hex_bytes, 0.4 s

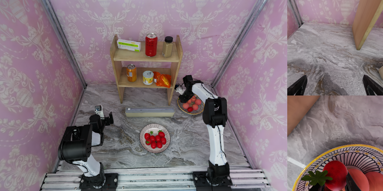R 312 838 666, -2 97 26, 77 -15 63, 31. L -270 804 515, -4 36 93, 100 -5 6, 94. Camera 885, 0 76 65, 100 0 0

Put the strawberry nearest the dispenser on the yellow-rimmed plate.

7FC8018037FC8037F9B70800800800800800800000
